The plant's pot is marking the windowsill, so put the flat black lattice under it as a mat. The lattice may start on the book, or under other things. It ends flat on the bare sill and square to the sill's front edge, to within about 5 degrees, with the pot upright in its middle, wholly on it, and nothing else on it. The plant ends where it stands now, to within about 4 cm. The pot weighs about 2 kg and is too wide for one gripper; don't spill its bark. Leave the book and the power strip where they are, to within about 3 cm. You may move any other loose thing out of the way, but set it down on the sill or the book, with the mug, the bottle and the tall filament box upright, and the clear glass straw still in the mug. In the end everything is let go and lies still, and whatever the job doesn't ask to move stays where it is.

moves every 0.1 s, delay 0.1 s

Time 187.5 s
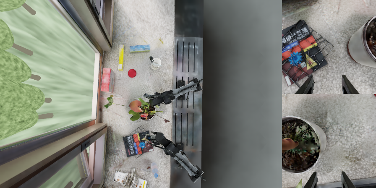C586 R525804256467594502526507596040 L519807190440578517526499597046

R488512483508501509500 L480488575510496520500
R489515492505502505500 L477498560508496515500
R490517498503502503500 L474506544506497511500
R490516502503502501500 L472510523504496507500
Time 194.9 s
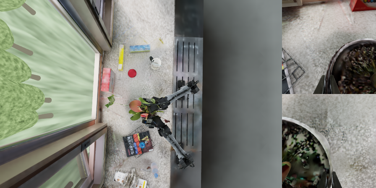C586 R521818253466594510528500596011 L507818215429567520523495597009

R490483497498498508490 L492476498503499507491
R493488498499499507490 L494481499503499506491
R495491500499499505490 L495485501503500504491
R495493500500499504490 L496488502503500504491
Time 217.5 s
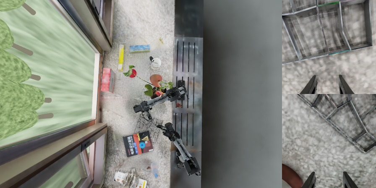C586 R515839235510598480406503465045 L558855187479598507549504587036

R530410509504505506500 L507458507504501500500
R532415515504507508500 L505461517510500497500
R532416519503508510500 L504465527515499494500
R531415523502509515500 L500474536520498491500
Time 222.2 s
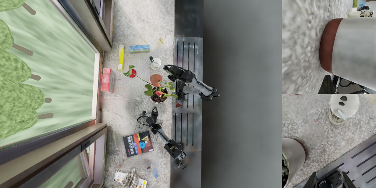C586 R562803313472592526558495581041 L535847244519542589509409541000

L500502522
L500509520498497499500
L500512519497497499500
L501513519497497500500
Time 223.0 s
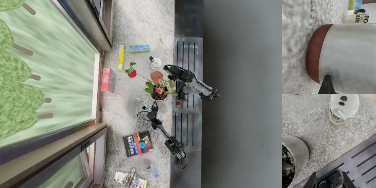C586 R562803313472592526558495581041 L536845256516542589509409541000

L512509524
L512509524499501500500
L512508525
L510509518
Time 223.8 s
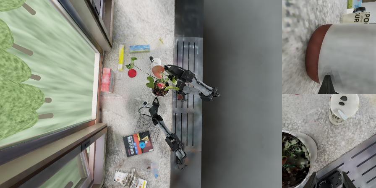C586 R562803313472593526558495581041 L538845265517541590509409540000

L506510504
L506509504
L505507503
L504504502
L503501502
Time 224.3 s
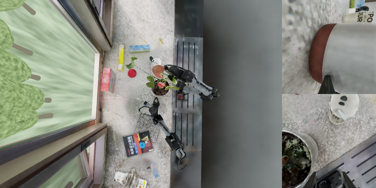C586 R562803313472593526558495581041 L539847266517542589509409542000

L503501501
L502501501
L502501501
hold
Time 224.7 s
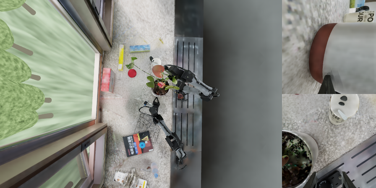C586 R562803313472593526558495581041 L539847266517543589509410542000

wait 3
L500498487499502500500
L500496475497503500500
L497496454491505505500
L491493435486505510500
L484482425483509518500
L478478419481512525500
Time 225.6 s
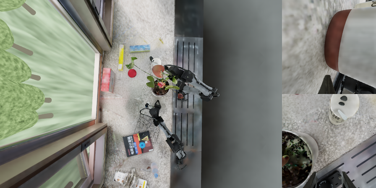C586 R562803313472593526558495581041 L541849254521553582517416551000

L481483417478516527514
L487493414475519527506
L489498412474522526514
L487495412475524526509
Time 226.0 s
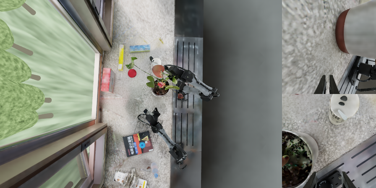C586 R562803313472593526558495581041 L536844234517572568546434559008

L484490412476527526525
L482486413476529526517
L481485411475532525526
L482486409474533523518
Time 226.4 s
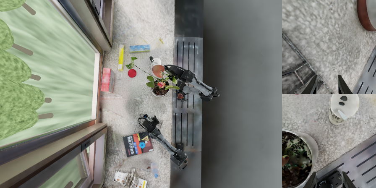C586 R562803313472593526558495581041 L529843213511587548575461554041

L482487405471535520528
L481487402470537518519
L480486401468538515529
L481486399467539513519
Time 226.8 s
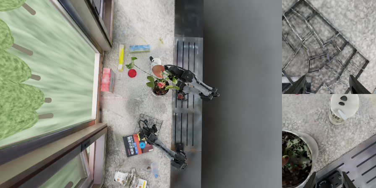C586 R562803313472593526558495581041 L519841191503597523594490532078

L482485399465539509514
L483485400465538506505
L483489408467534503500
L484495415470530500500
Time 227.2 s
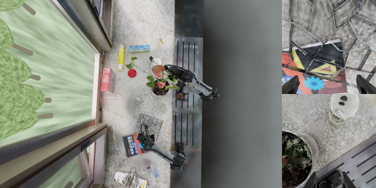C586 R562803313472593526558495581041 L510840166494600494600506498092

L494510441479519497500
L504524463487510495500
L512533477492504493500
L516534482494501492500
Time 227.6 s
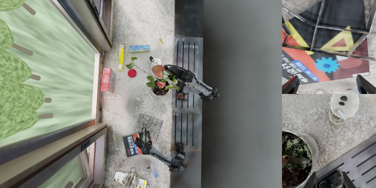C586 R562803313472593526558495581041 L506845156491598481598506482092

L513520484495500494500
L511509485496499496500
L511502485496499496500
L513502483496499495500
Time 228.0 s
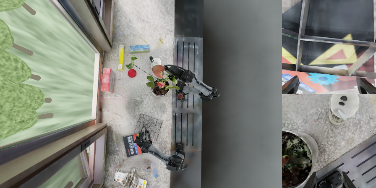C586 R562803313472593526558495581041 L506849156491598481598505482092

L514502483496499495500
L515502482496499494500
L513500485497499495500
L508497489498499497500
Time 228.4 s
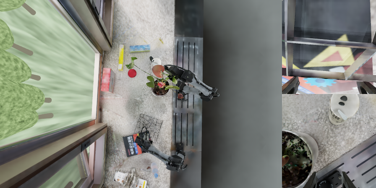C586 R562803313472593526558495581041 L508851154495598479598501481092

L505496492
L503495495
L501495498
L500495500
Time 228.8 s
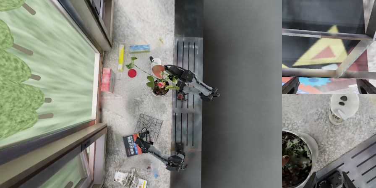C586 R562803313472593526558495581041 L510851152497597477598499482092

L499497501
hold
hold
hold
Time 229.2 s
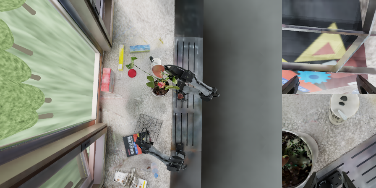C586 R562803313472593526558495581041 L510850152496597478598500482092

L501500509500499500500
L502500518499498499500
L501500526
L499501532
L499506533
L501509531499497498500
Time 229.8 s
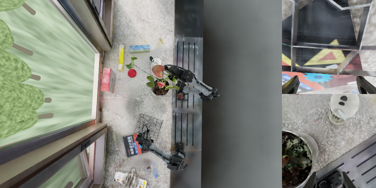C586 R562803313472593526558495581041 L510848160495597478598501481092

L501509531499497498500
L501508532499497498500
L499508533500497498500
L499509533
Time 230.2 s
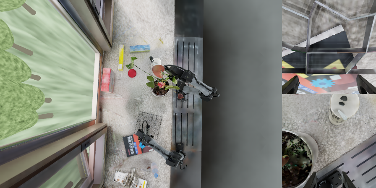C586 R562803313472593526558495581041 L510848169495597477598501481092

L500509533500498498500
L501509533
L502509523
L502510514500498498500
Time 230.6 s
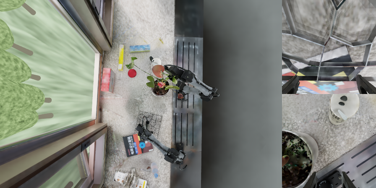C586 R562803313472593526558495581040 L509848179493597477598502480092

L503510505500498498500
L503510504500498498500
L502510504500498498500
L502510504500498498500
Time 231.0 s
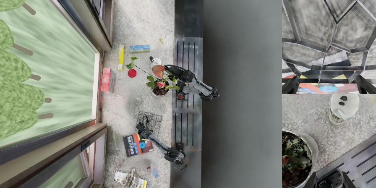C586 R562803313472593526558495581040 L509848179493597477598502480092

L502510503
L501508503
L500504503
L499502503
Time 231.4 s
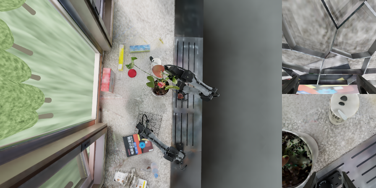C586 R562803313472593526558495581040 L510850179495597477598500482092

L499502502
L499502502
L499502502
L499502502
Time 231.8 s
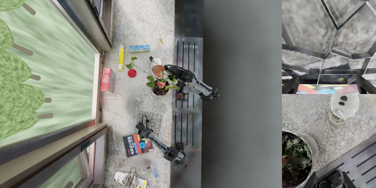C586 R562803313472593526558495581040 L510850179496597476598500482092

L499502502
L499502502
L499502502
L499502502
L499501502
L499502502
L501495500500500499500
L503488497499500498500
L501482497502501499500
L500476496503502499500
L500476486508504499500
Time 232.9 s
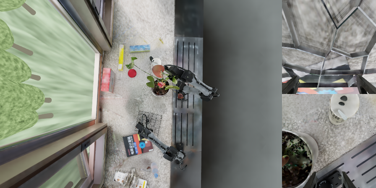C586 R562803313472593526558495581040 L510849181497598480598499482092

L499475478513505500500
L499475464516505501500
L499474460518505502500
L499480464516505503500
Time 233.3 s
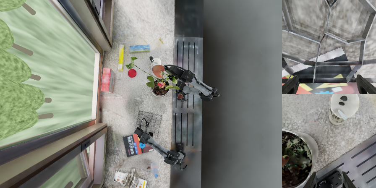C586 R562803313472593526558495581040 L510848172502600493599497483092

L499489469513505503500
L500499481507505503500
L501505489503504504500
L501506495501503504500
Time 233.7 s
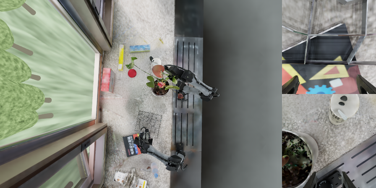C586 R562803313472593526558495581040 L509851164502600503599498484092

L503508496500503503500
L504504502499502502500
L507506508498502500500
L509505514498502499500
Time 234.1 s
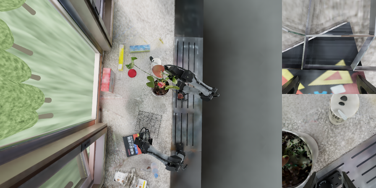C586 R562803313472593526558495581040 L509852164500600504599501483092

L510505520498501498500
L509505524
L507505524
L507505525
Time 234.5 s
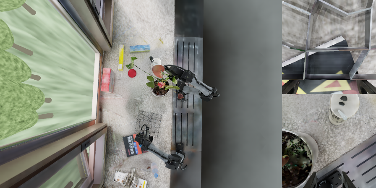C586 R562803313472593526558495581040 L510852171500600502598501482092

L507505525500500498500
L506505526
L506505527
L507504518
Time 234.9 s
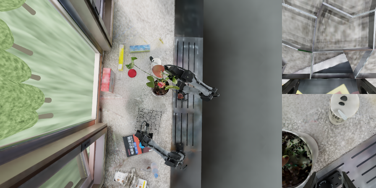C586 R562803313472593526558495581040 L510854180499600503598501481092

L506500507
L501490499
L498487496
L498487496
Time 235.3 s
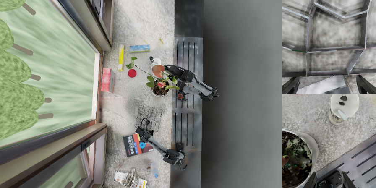C586 R562803313472593526558495581040 L512857183503600503598498480092

L498487496
L498488496
L499489495
L499490495
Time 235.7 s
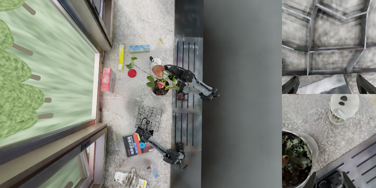C586 R562803313472593526558495581040 L512856183503600503598498481092

L498491496
L498494498
L499497499
hold
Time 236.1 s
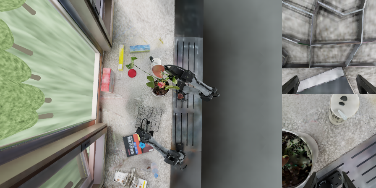C586 R562803313472593526558495581040 L512854182501600503598499481092

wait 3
L498505501501501501500
L496510501
L497514500
L498519499
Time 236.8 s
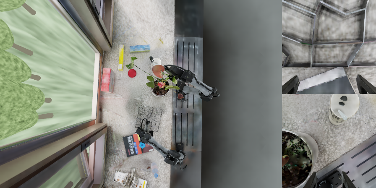C586 R562803313472593526558495581040 L510854182500600503598501481092

L502522498
L504524498
L505522500498500498500
L506519503498499497500
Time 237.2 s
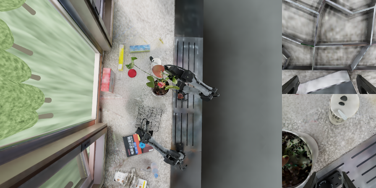C586 R562803313472593526558495581040 L510856182498600504598502482092

L508517509498496497500
L511517514498492496500
L513517522498490496500
L513516527498489496500
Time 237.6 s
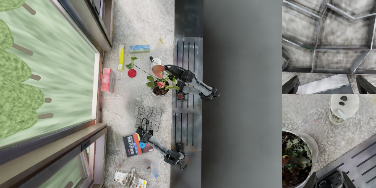C586 R562803313472593526558495581040 L511856185498600504599502487092

L512516528498490496500
L511516527498490496500
L509516526497492496500
L508516526497494496500
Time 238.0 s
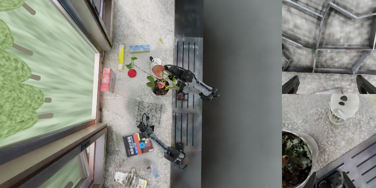C586 R562803313472593526558495581040 L513856194498600504600502495092

L506515525497496496500
L506515523496498495500
L505506512496499496500
L505498503497500496500
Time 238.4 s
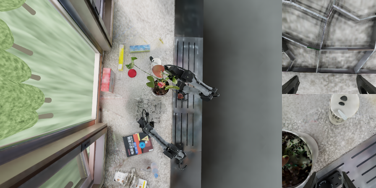C586 R562803313472593526558495581040 L512855203498600504600502496092

L506492495497500497500
L504486495498500498500
L503489497
L502491499
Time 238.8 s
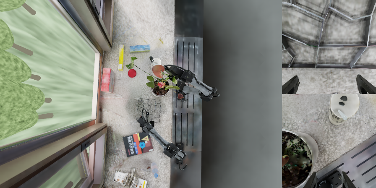C586 R562803313472593526558495581040 L514852202500600502600500496092

L502495500
L501498501
hold
hold
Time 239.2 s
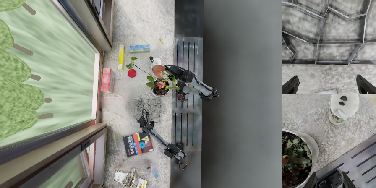C586 R562803313472593526558495581040 L514851202501600502600499496092

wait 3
R498506493499503502500 L502492511501489504500
R496511487498505504500 L503484520502477509500
R495517481497504504500 L508470535506467513491
R495517479497504504500 L511460549511463517491
